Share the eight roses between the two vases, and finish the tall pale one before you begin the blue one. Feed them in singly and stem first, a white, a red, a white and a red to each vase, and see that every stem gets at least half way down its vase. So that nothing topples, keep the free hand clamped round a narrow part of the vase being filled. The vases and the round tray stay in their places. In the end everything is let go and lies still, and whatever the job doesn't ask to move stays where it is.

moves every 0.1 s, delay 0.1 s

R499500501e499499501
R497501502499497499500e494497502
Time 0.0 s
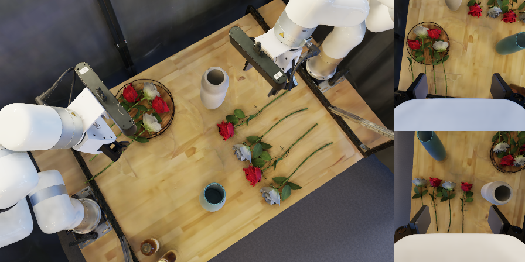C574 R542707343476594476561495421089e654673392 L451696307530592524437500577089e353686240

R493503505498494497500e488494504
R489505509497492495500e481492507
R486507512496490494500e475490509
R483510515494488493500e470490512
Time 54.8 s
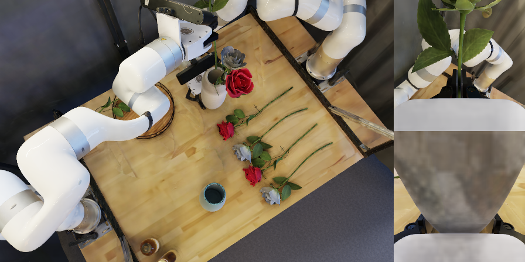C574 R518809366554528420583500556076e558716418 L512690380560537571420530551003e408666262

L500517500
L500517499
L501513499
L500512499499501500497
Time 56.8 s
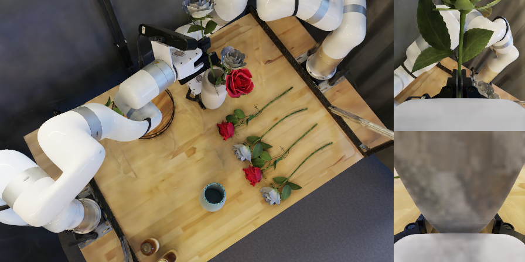C574 R518809366554528420583500556076e558716418 L508717381565531570425538553003e411667274

L500514500
L500518499500501499497
L501517498
L500519499499500499497
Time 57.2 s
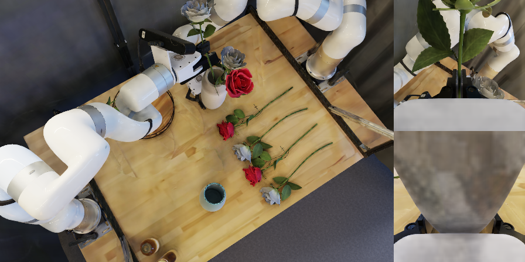C574 R518809366554528420583500556076e558716418 L508722381566529569426540554003e413668277

L501517499
L502518498499501499497
L501513498
L501514498
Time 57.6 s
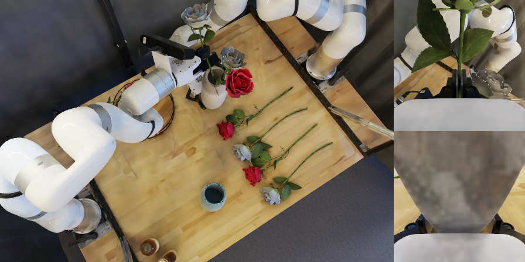C574 R518809366554528420583500556076e558716418 L509728381567528569427541554003e415669280

L502513497500500499497
L503516496
L503516497
L503514497
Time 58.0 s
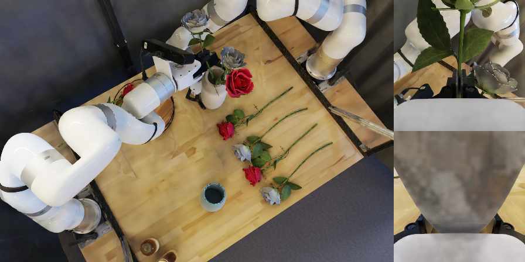C574 R518809366554528420583500556076e558716418 L509733380567527569427542554003e417671283

L503513496500500499497
L502512497
L502512497
L502509498
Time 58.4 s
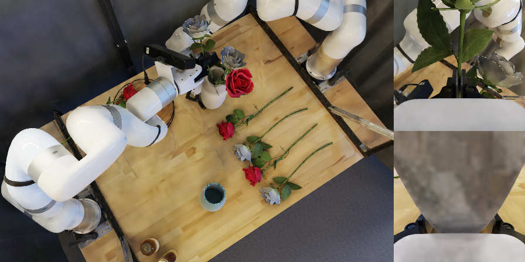C574 R518809366554528420583500556076e558716418 L510737379567526569428543554003e420672286

L502508497
L502507497
L502506498
L502506498
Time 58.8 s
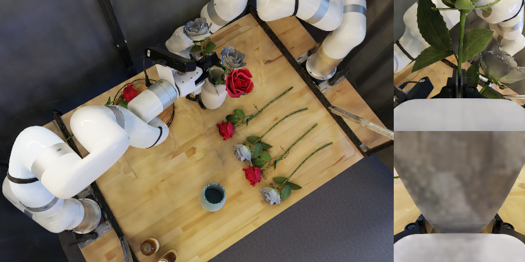C574 R518809366554528420583500556076e558716418 L510739379567526569428543554003e421673287

L502506498
L502505498
L502505498
L501504498
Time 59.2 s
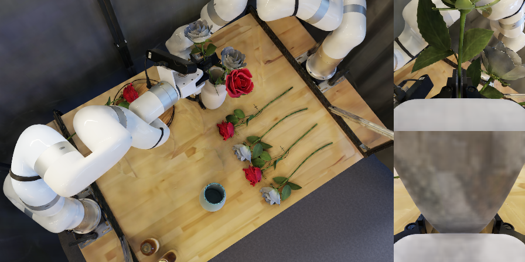C574 R518809366554528420583500556076e558716418 L511741378567527569427543554003e422674288

L501504498
L501503498500501499497
L502504498
L500505500
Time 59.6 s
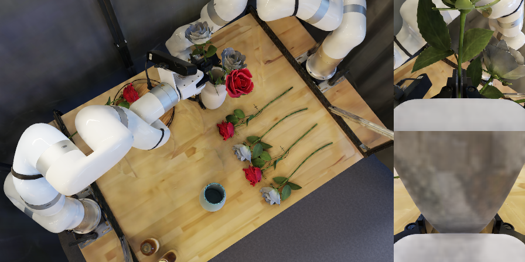C574 R518809366554528420583500556076e558716418 L511743378568526569428543555003e422674289

L501504499
L501503499
L501503498
L501503498
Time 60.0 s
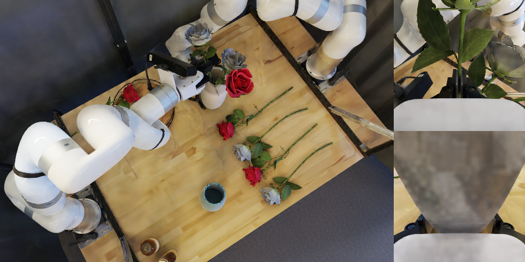C574 R518809366554528420583500556076e558716418 L511744378568526569428543555003e423675290

L502503499
L502503499
L501502499
hold
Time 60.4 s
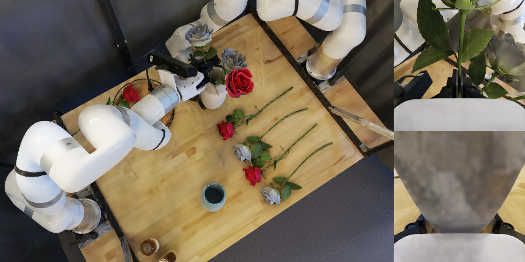C574 R518809366554528420583500556076e558716418 L512745377568526569428543555003e424675291

hold
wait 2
L501500499500500500519
L501500499500500500519
L500500499500500500515
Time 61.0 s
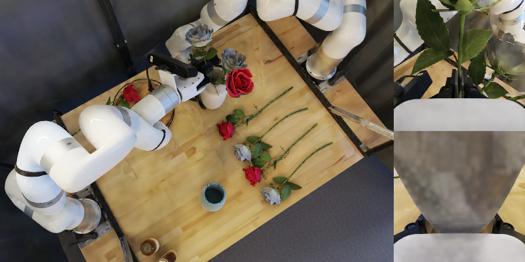C574 R518809366554528420583500556076e558716418 L512745377568526569428543555017e424675291

L500500500500500500505
hold
hold
hold
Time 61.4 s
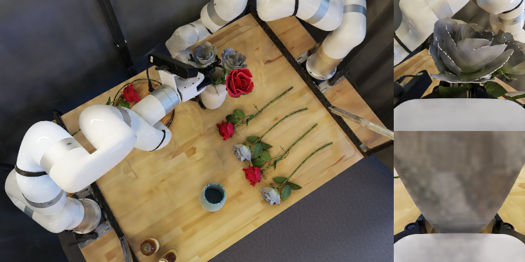C574 R518809366554528420583500556076e558716418 L512745377568526569428543555021e422674289

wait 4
L496498497499500501500e496496495
L487495490497501503500e486488482
L476490481495501505500e475481468
L466490478495499506500e469480459
L467491477496499505500e471484459
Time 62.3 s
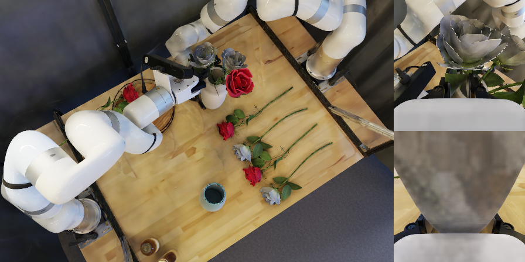C574 R518809366554528420583500556076e558717418 L504743370567535566426542552021e417670281

L477496483497499504500e480491471
L488497494e491496486
L497499498
hold
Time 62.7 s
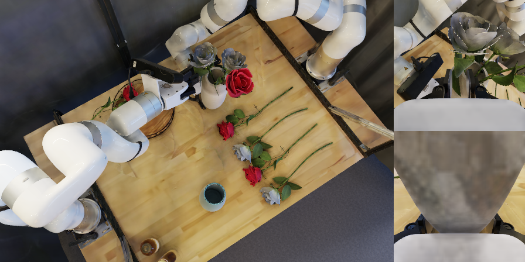C574 R518809366554528420583500556076e558717418 L499742366565539565424541551021e411667273

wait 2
L498502501e500500500
L495506505499499503500e500500501
L491512511499498507500e500500501
L486515516499498510500e500500502
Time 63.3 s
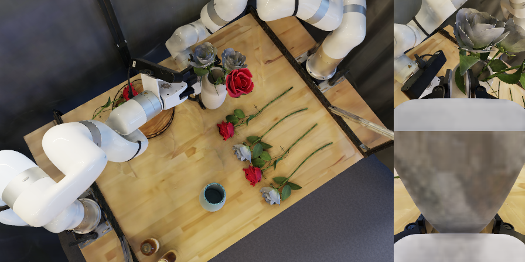C574 R518809366554528420583500556076e558717418 L497744367563542565422539550021e411667273

L480520520498498513500e499500504
L474524523497498515500e499501505
L470527524496498517500e499501506
L464530524494498519500e499501506
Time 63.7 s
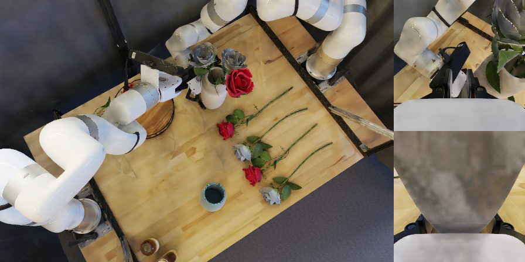C574 R518809366554528420583500556076e558717418 L486756377548559565414520546021e410667274

L460532521492499519500e499501506
L456532518491500520500e499501507
L449532516490501521500e498501507
L447530511488502520500e498501507
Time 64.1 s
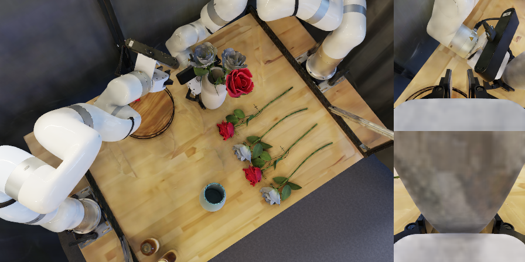C574 R518809366554528420583500556076e558717418 L470769383530577556411501546021e410667277

L446529504485503518500e498501507
L448526497483505516500e498501507
L447523492483505515500e497501507
L447519487482505513500e496501507
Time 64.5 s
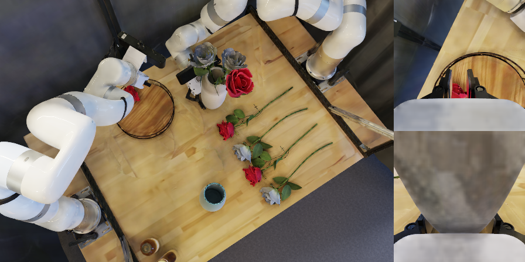C574 R518809366554528420583500556076e558717418 L444783381507595531417488554021e408668280

L449515482480506510500e496502507
L454510479480506508500e496502507
L458506477481506506500e496502506
L462503475481506503500e496501506
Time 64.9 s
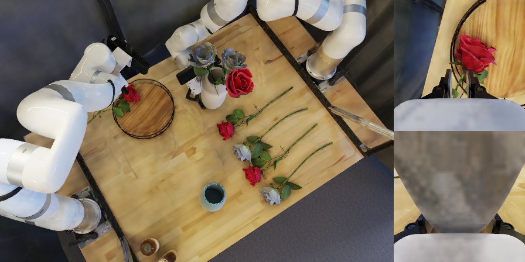C574 R518809366554528420583500556076e558717418 L426788373496600504424495564021e407669282

L466499474482505501500e496501505
L470496474483505500500e496501505
L476494476485505499500e496501504
L481494479487504498500e496501504
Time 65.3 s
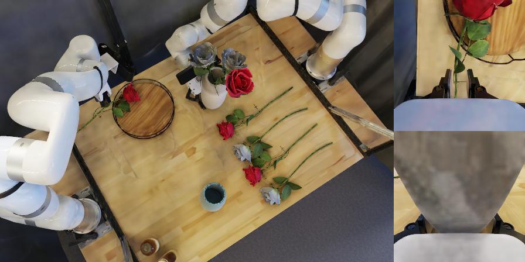C574 R518809366554528420583500556076e558717418 L411788359494597475431514571021e405669285

L485494482489503497500e497501503
L489494485491503497500e498501503
L491495489494502498500e498501502
L495497495497500499500e499500501
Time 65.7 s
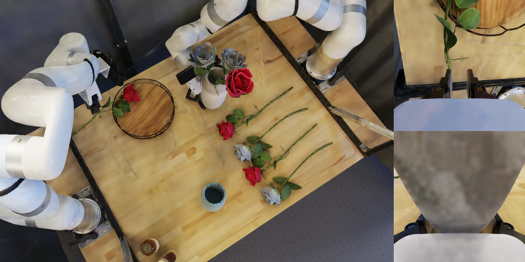C574 R518809366554528420583500556076e558717418 L406785352496592462435527571021e404669286

L499499499e500500501
hold
hold
hold
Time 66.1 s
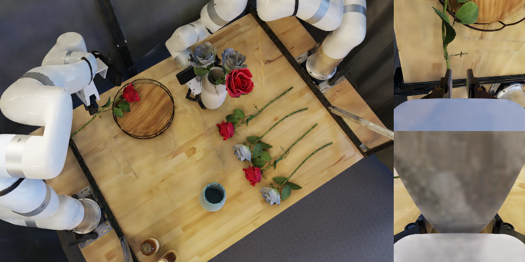C574 R518809366554528420583500556076e558717418 L406785352497592461434527570021e404670286

hold
L500506500500500500506
L500512500500500500506
L500515498
L500513498
L500512498
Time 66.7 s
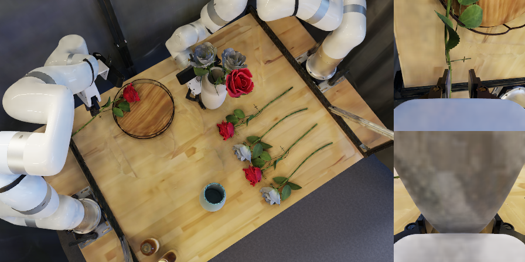C574 R518809366554528420583500556076e558717418 L406790352497592461434527570027e404670288

L500513499
L500513498
L500512498
L500511499
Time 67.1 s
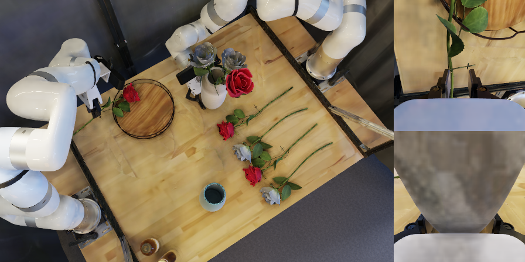C574 R518809366554528420583500556076e558717418 L405795352497592461434527570027e404671291

L500510499
L500509498
L500508499
L500507499
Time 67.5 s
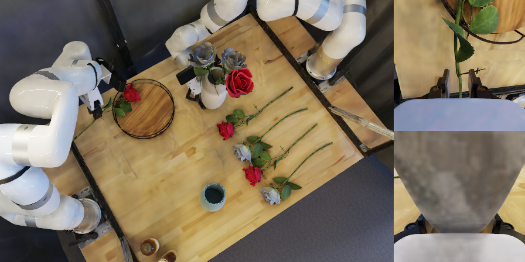C574 R518809366554528420583500556076e558717418 L405798352497592461434527570027e404672293

L500506499
L500505499
L500505499
L500505499
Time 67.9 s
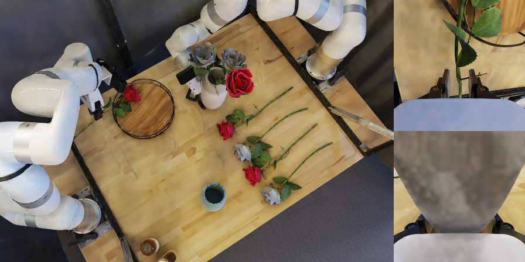C574 R518809366554528420583500556076e558717418 L405800352497592461434527570027e405673294

L500505499
L501504499
L501504499
L500504499
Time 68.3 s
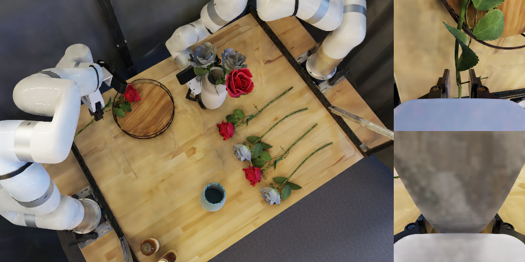C574 R518809366554528420583500556076e558717418 L405802352497592461434527570027e405673295

L500503499
L500503499
L500503500
L500504499
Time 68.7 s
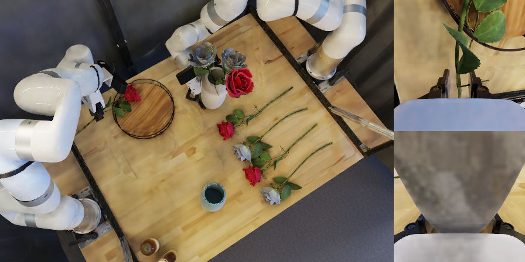C574 R518809366554528420583500556076e558717418 L405803352497592461434527570027e405674296

L500504499
L500503499
L500503499
L500503500
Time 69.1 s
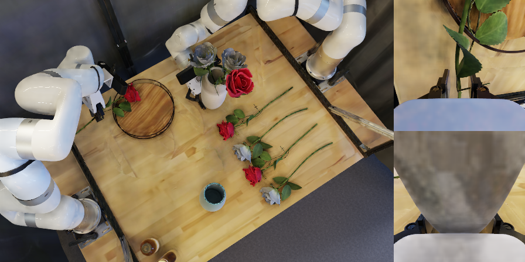C574 R518809366554528420583500556076e558717418 L405804352497592461434527570027e405674296

L500503499
hold
hold
hold
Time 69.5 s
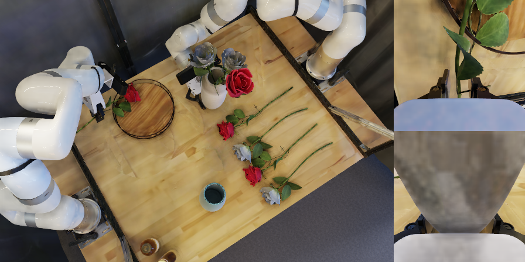C574 R518809366554528420583500556076e558717418 L405805352497592461434527570027e405674297

hold
L500500500500500500472
L500500500500500500472
L500500500500500500482
L500500500500500500484
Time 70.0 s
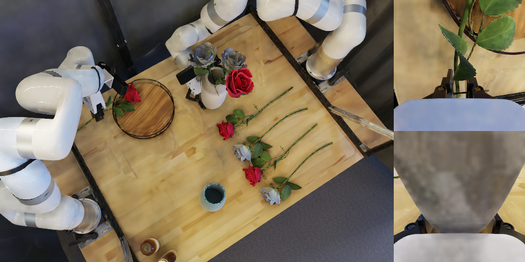C574 R518809366554528420583500556076e558717418 L406805352497592461434527570017e405674297

L500500500500500500484
L500500500500500500484
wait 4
L500500500497504499490
L500499500495508497490
L500499501493512496490
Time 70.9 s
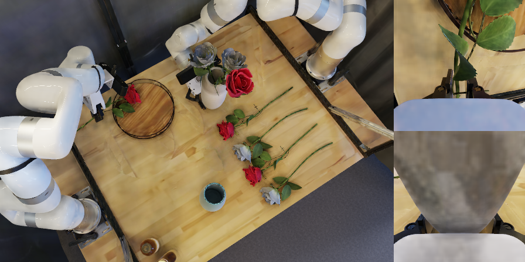C574 R518809366554528420583500556076e558717418 L405805351496590457439532573017e405675299

L500499501492515495490
L501494503494511496490
L501488503497507498490
L501485503498506498490
